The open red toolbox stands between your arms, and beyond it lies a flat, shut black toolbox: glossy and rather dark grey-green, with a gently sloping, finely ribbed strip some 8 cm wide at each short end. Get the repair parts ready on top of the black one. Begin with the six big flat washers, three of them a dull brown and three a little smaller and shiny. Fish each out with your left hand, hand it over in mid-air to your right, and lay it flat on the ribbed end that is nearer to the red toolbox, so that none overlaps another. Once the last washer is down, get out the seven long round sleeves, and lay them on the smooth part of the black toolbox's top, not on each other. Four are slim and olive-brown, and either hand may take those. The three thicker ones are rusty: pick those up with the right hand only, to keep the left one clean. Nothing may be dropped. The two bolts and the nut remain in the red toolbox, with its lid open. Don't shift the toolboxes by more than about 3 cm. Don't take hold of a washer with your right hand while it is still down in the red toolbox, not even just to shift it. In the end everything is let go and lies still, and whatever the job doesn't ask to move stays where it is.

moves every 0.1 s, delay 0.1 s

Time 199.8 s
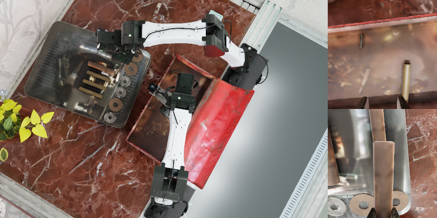C584 R458783333480597511545499589017 L505800285482598510561503579032

R471501487499494505490 L525514513501499496500
R465502486499493506490 L527518515501500496500
R469501486499494506490 L523514512501500496500
R478504487499495505490 L518512510502500496500
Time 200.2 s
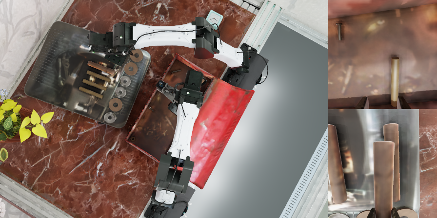C584 R452787332480597510542499591017 L512807287483598508561504579032

R484504489499496504490 L511509508503499497500
R485504489499496504490 L508511506502499497500
R485506490499496504490 L507513502
R485505490499497504490 L506513500
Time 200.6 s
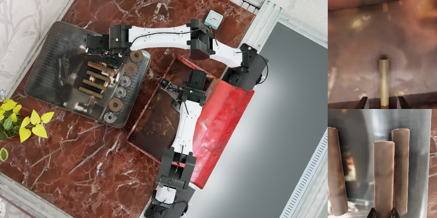C584 R451790331482598510540498592017 L513809290485598511561501579032

R486503490499497505490 L505510499
R488503490499498505490 L505509499
R489503490499498505490 L505509498
R489503490499498505490 L505510497
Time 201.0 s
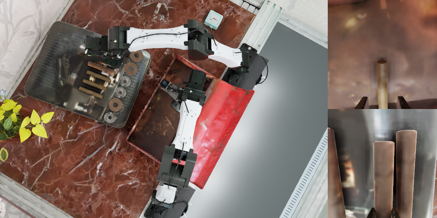C584 R450794331483598510539498592016 L513813290485598511561500579032

R488500490499498506490 L504509497
R488497490499498506490 L504506497
R488497490499498506490 L504503498
R488497490499498506490 L504501498
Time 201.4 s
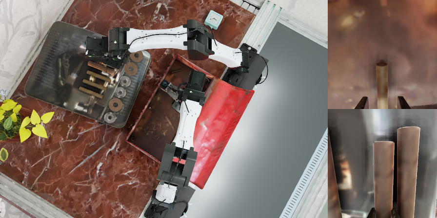C584 R450795331483598510539497592016 L514815290485598511561500579032

R488497490499498506490 L504501497
R488497490498498506490 L503500497
R488496490498498506490 L502500497
R488496490498498506490 L501500497
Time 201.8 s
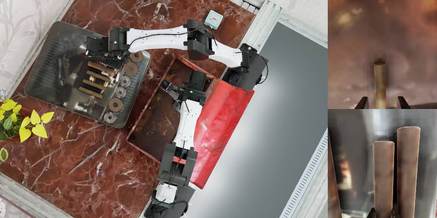C584 R450795331483598510539497592016 L515816290486598511561500580032

R488496490498498506490 L500500498
R488496490499498506490 L500500498
R488496490499498506490 L499500498
R488496490498498506490
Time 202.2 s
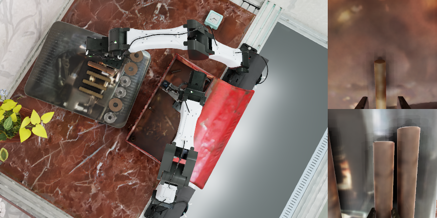C584 R450795331483598510539497592016 L515816289487599510560500580032

R488496490498498506490
R488496490498498506490
R488496490498498506490
R488496490498498506490
R488496490498498506490 L500504500
R488496490499498506490 L500509500
R488496491499498506490 L500510500
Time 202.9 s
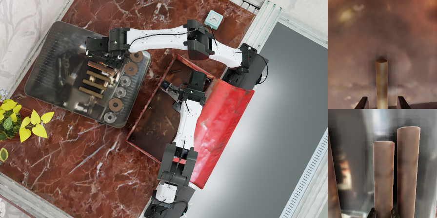C584 R450795331483598511539497592016 L514816289486599509560501580032

R485497489498498507490 L500510501
R483498486498497508490 L500508503
R481498484497497509490 L500506504
R479499483497497510490 L500507504
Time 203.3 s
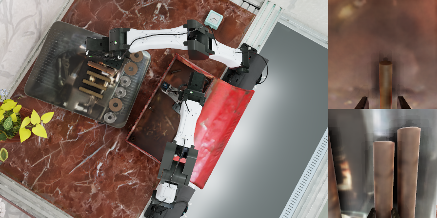C584 R450795331482598511539497592016 L514819288486599508560502580032

R477499482497496511490 L500508504
R480497482497496510490 L500506504
R481496483496497509490 L500504504
R481496483496497509490 L500502504
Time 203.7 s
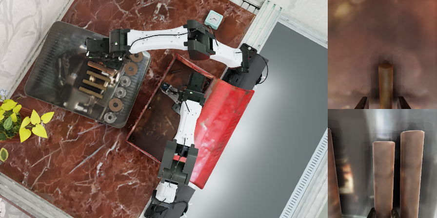C584 R449796331480597511538497592016 L514820288486599508560502580032

R481496483496497509490 L500501503
R481496483496497509490 L500501503
R481496483496497509490 L500501502
R481496483496497509490 L500500502
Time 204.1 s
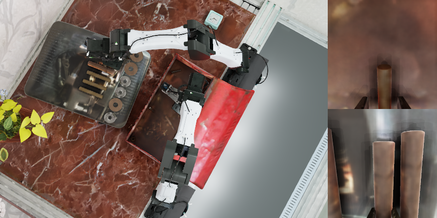C584 R449796331480597511538497592016 L514821289486599509560501580032

R481496483496497509490
R481496483496498509490
R481496483496498509514 L500500500500499500468
R481496483496498509511 L499500500500499500468
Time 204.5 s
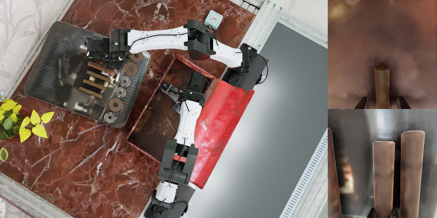C584 R449796331480597511538497592017 L515821289486599510560500580013

R481496483496497509509 L499500500500499500487
R487495487498498506500 L500500500500499500488
R492495493499499504500 L500500500500500500487
R496497498
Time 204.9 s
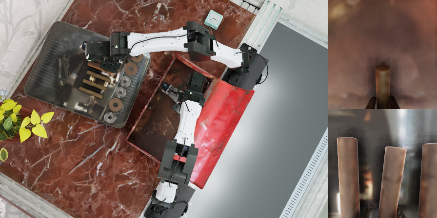C584 R445796327473596508535503594027 L514821289486599510560500580014

R499498500
R500498501
R500498501
R500498501
R500498501
R500498501
R500498501
R500498501
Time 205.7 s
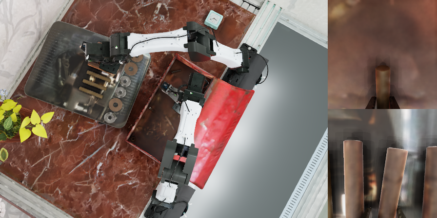C584 R444796326472596507535503593027 L514821289486599510560500580014

hold
hold
R502501500
R502501500
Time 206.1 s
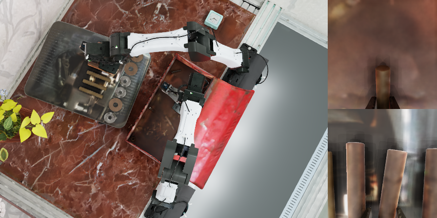C584 R444795326472596507535504593027 L514821289486599510560500580014

R502501500
hold
R502501500
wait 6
R500496501
R500491500
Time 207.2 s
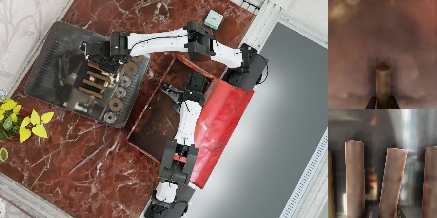C584 R445795326472596507535503593027 L514821289486599510560500580014

R500487500 L500494502
R499485500 L501489504
R503482503500501500500 L500479504
R506478506501501501500 L499471505
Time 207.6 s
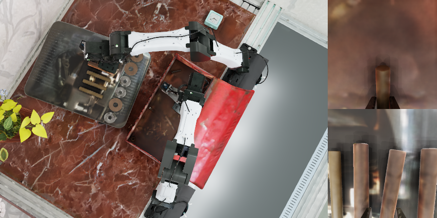C584 R444789326470595507535504594027 L515820289486599510560501580014

R513479511502501502500 L491462505500499500490
R519477516502501504500 L484455504
R519475518502501506500 L482457502
R514471520503500510500 L473458500501499500490
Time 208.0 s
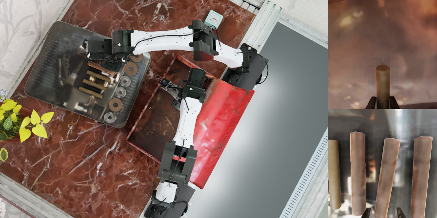C584 R449788327473596507535503593027 L513813291486599509559501581014

R510473523504500511500 L467459498501499500490
R512479524504500511500 L462458499501499500490
R507482520504500509500 L470464501
R508483520504500510500 L469467500503501500490
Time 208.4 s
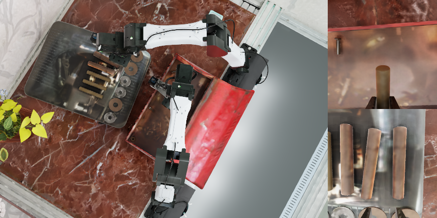C584 R456784331468594509536504593027 L501805292485599507555502584014

R509482521505500511500 L467471498502501499490
R516484524505500511500 L459471498502500499490
R508482521505500511500 L468473500503500500490
R507481522505500512500 L469473500504501500490
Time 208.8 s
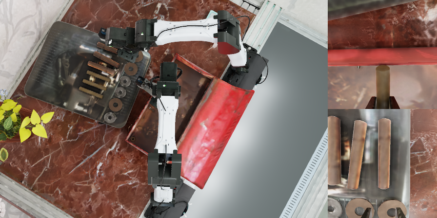C584 R462782336464593510536504593027 L489802291486599505552504586014

R509483523505500513500 L468473500504501500490
R517486526505500512500 L461471500504500500490
R510484522505501511500 L467473501505500500490
R508481521505500512500 L467474500504500500490
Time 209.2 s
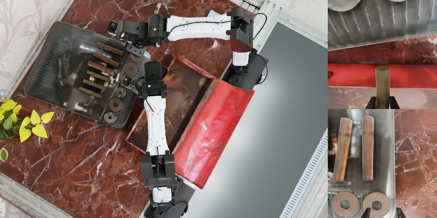C584 R468781341458590513537503593027 L479799291486599505549503587014

R511483522505500513500 L467475500504501500490
R520487526506500512500 L461473501504501500490
R514485523505500511500 L468478501504500501490
R512482522505499513500 L467481499
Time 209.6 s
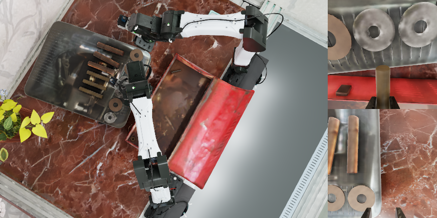C584 R475779347452586517538503593027 L467794291485599507546501589014

R514483523505498513500 L467484499501501500490
R523486527505498512500 L460483500501500500490
R515485522504499511500 L467487500
R510485517504498510500 L468489497499500500490
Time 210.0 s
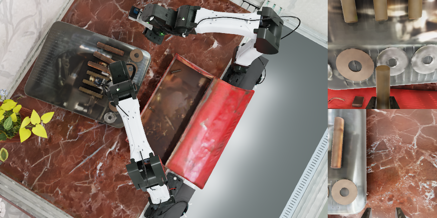C584 R483777354446582520539503592027 L456791291485599508543500590014

R508488514504497509500 L468488498499501500490
R512490515503497508500 L460486500500500500490
R509489514503498507500 L468488498
R502488508503498507500 L467489496
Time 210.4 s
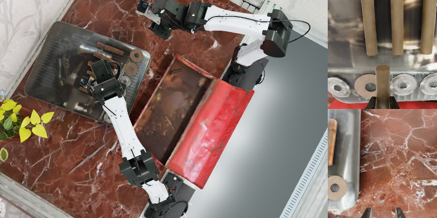C584 R487776358443580521538503592027 L445789291484599507540500591014

R497491503503497506500 L468489496500501499490
R497494502502498505500 L460488499500501500490
R498494503502499504500 L469490498
R498492503502499505500 L469496495501501501490
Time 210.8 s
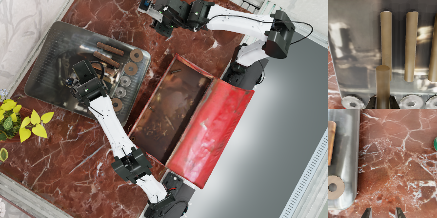C584 R487776358442579521537503593027 L433787291484598507538500592014

R498493502502499504500 L472500495502501501490
R498495502501499503500 L468501498504501502490
R499498502 L471500500504501503490
L478503503503501502490
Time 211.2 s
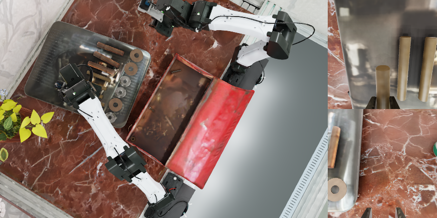C584 R486774358439576521536503593027 L427789288485599505537501593014

L487505507502502501490
L491507508
L491507506501502500490
L492505504
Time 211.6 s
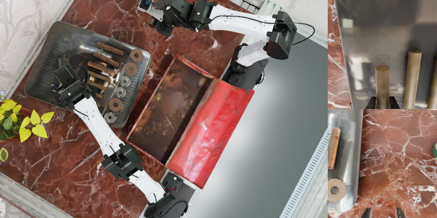C584 R486774358438576521535503593027 L424793289485599504537502593014

L492505503
L493504503
L494505502
L495506502
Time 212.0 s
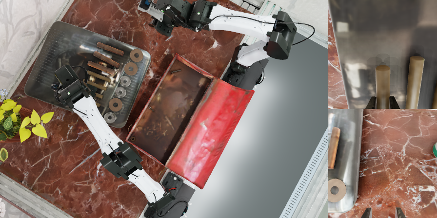C584 R486774358438576521535503593027 L423796289486599504537502593014

L495502502
L494497503503501501490
L494495503503501501490
L495495503503501501490
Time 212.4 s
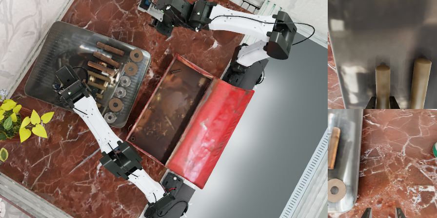C584 R486774358438576521535503593027 L423798289486599503537502593014

L494495503503501501490
L494495503503501501490
L495495503503501502490
L495495503
L498495502
L501496501
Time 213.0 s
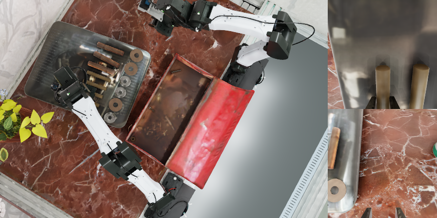C584 R486774358438576521535503593027 L422798290486599505538501593014

L501496500
L501496500
L501496500
L501496500
L501497500
L501497500
L501497500
L501497499
L500497499
L500497499
L500498499
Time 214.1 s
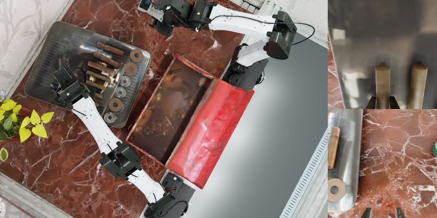C584 R487774358438576521536503593027 L422797290485599506538500592014

hold
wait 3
L500504499
L500507499
L500508499499500499490
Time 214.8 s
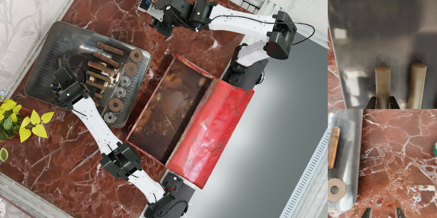C584 R487774358438576521536503593027 L422798289486599505538501592014

L499505501
L498503502
L499503502
L499503502
L499503502
L499503502
L499503502
L499503502
L499503502
L499503502
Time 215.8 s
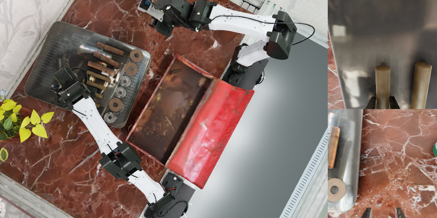C584 R487774358438576521536503593027 L422798289486599505538501592014

L499503501
L500503500
L501503500
L501503500
L501503500
L500503500
L500503500
L500502500
L500502500
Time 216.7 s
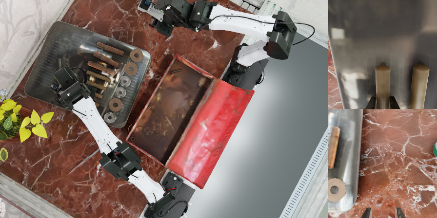C584 R487774358438576521536503593027 L422798289485599506538500592014

L501502500
L501502499
hold
L500502499
L501502499
L501502499
L501502499499500500514
L501502499499500500509
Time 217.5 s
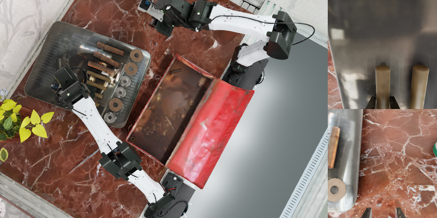C584 R487774358438576521536503593027 L422798290485599506538500592014

L501502499499500500507
hold
hold
hold
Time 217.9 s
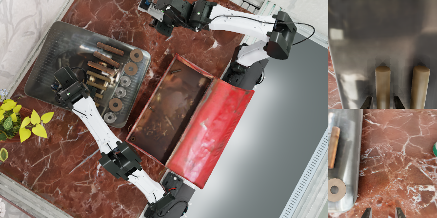C584 R487774358438576521536503593027 L422799289486599505538501592022

hold
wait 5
L499494500
L500489500
L499478500502500501500
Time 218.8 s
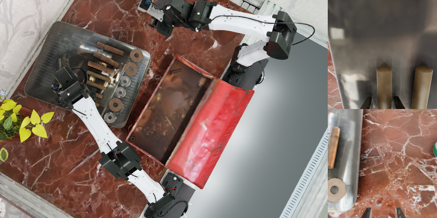C584 R487774358438576521536503593027 L422798289486599505538501592022

L499470500503501503500
L500467493504503505500
L501465487505505507500
L502462480507506510500
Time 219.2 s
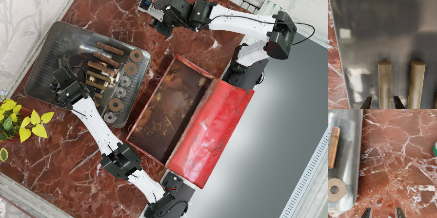C584 R487774358438576521536503593027 L422795288485599505539502592022

L499459478510507514500
L494461478512508516500
L491466479513508517500
L489471480514509518500
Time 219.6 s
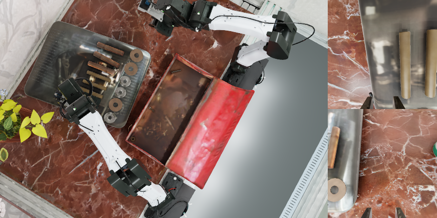C584 R487774358438576521536503593027 L426788277477597510546502589022

L490473481514509518500
L490473480514510519500
L489471481515511520500
L489472481515510520500
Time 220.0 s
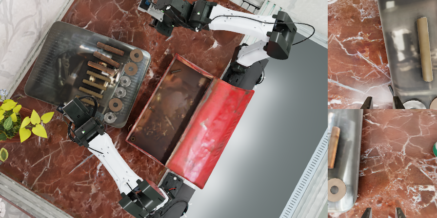C584 R487774358438576521536503593027 L427785266467592519552501585022

L490472484514510518500
L491473491513509516500
L491475498512508513500
L493478500511507511500
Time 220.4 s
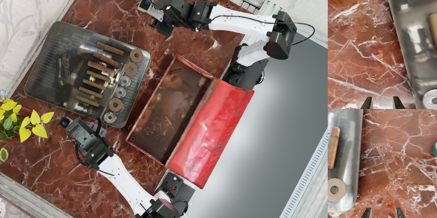C584 R487774358438576521536503593027 L426782257457586527557502582022

L494480500510507509500
L495481499509506508500
L496480500508505508500
L496480500508505508500
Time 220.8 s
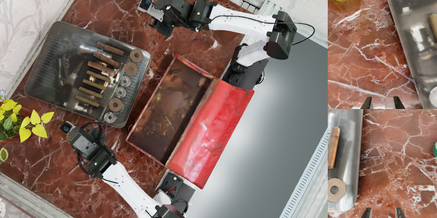C584 R487774358438576521536503593027 L425782255455584531560502580022

L497480500508504507500
L496481499508504507500
L496481502508504506500
L496483505507504506500
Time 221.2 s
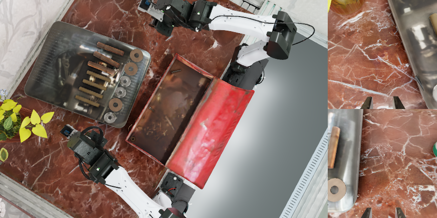C584 R487774358439576521536503593027 L425781252454582533561503579022

L496483507507503505500
L496484507507503505500
L497484507507502505500
L496484507507502505500
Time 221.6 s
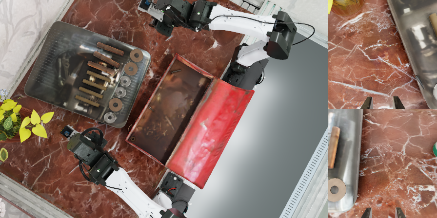C584 R487774358439576521536503593027 L425780252453582534562502578022

L497486506506502504500
L497490504504501503500
L498495502
L499498501
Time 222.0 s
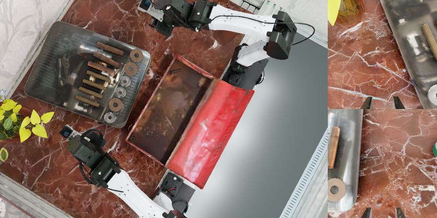C584 R487774358439576521536503593027 L424777254451578539563501578022

hold
hold
R500500500500500500540 L500500500500500500540
R500500500500500500540 L500500500500500500540
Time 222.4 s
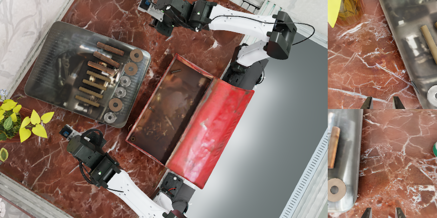C584 R487774358439576521536503593046 L424777254451578539563501578040

R500500500500500500540 L500500500500500500540
R500500500500500500528 L500500500500500500532
R500500500500500500518 L500500500500500500523
L500500500500500500508
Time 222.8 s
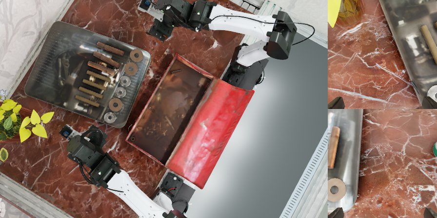C584 R487774358439576521536503593093 L424777254451578539563501578092

hold
hold
hold
hold
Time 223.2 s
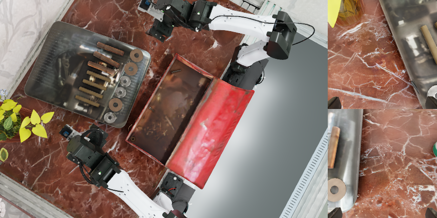C584 R487774358439576521536503593093 L424777254451578539563501578093

hold
hold
hold
hold
